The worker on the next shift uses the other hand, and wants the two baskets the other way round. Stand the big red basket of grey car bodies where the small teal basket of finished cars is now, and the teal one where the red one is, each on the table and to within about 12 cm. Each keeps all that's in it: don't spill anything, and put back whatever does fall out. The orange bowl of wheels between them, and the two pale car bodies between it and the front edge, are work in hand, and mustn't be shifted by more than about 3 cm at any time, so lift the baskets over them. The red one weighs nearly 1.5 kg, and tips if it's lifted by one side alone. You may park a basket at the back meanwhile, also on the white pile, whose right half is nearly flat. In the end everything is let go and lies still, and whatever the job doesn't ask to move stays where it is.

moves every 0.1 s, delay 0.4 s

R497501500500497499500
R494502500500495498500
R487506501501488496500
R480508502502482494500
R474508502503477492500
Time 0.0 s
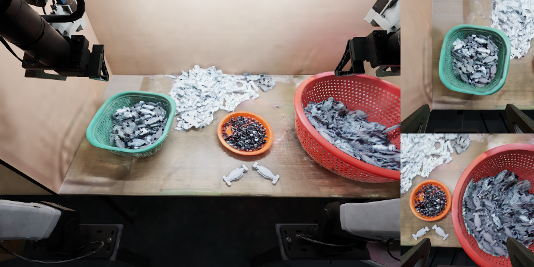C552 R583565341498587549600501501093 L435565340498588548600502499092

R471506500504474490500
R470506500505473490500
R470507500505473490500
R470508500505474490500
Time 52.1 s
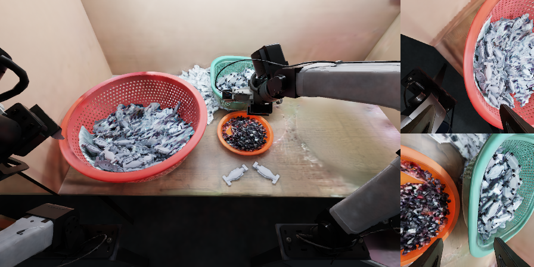C552 R544615370494579561504440580063 L421581302489594533565481574078

R499497500 L496498501502494500500
R499497500 L496498500502494500500
R499497500 L496498500502494500500
R499497500 L496498501502494500500
R499497500 L496498501502494500500
R499497500 L496498500502494500500
R499496500 L496498500502494500500
R499496500 L496498500502494500500
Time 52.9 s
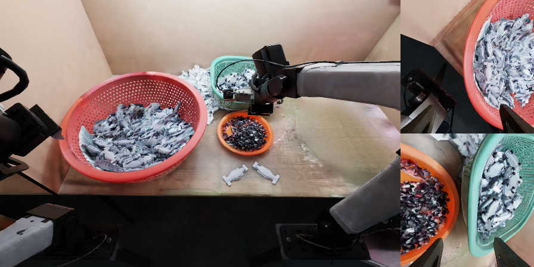C552 R545615371494579561504440580063 L421581302489594533565481574078

R499496500 L496498501502494500500
R500496501 L496498501502494500500
R500496501 L496498500502494500500
R500496501 L496498500501494500500
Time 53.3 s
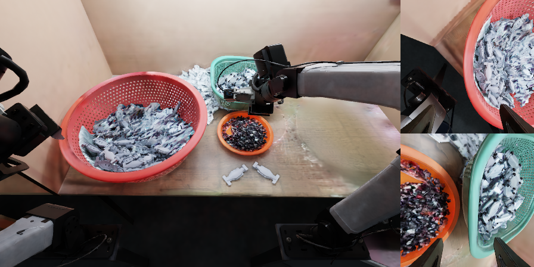C552 R545616370492580560505440580063 L421581302489594533565481574078

R500496500 L497498501501495500500
R500496500 L497498501501495500500
R501496501 L497498501502495500500
R501496501 L497498500501495500500
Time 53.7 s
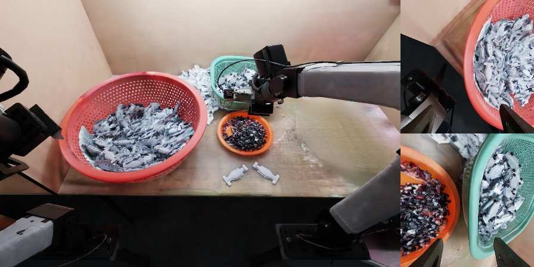C552 R545616370492580560505440580063 L421581302489594533564481574078

R500496500 L497498500501495501500
R500496500 L497498501501495501500
R500496500 L496498501502495500500
R500496500 L497498501501496500500
R500496500 L498498501501496500500
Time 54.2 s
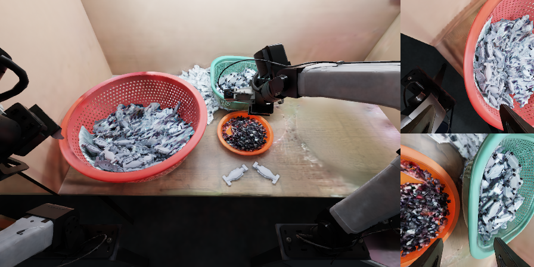C552 R545616371492580560505440580063 L421581302489594533564481575078

R500500503502500499500 L498498501501496500500
R500504506503500499500 L498498501501497500500
R500514511503501498500 L498498501501496500500
R501522513502501497500 L498498501501497500500
R503525510499501496500 L498498501501496500500
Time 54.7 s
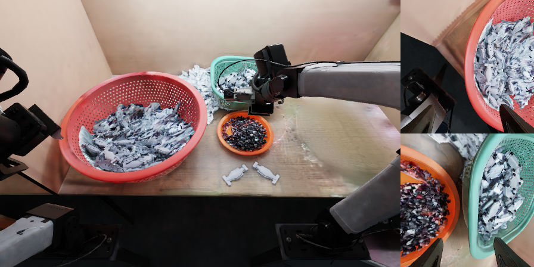C552 R545616371492579560505440580063 L421581302488593533563481575078

R504526507497501496500 L498498501501496500500
R504521509498502496500 L498498501501497500500
R504519510498502497500 L497498501501496500500
R504517509498502497500 L498498501501497500500
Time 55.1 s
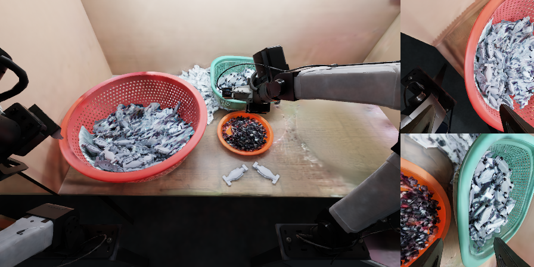C552 R543618375490576565505435576063 L421581302488593533563481575078

R503511510 L498498501501496500500
R502505509 L498498501501496500500
R501504510 L498498501501496500500
R501504512 L498499501501496500500
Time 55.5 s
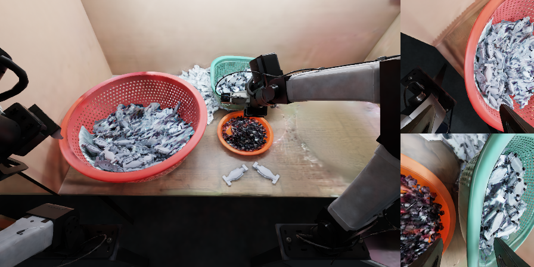C552 R544624377492577563504437578063 L421581302488593533563481575078

R501506513 L498499501501496500500
R501504513 L498499501501497500500
R500500512502501499460 L498499501
R499497511502501499460 L498499500
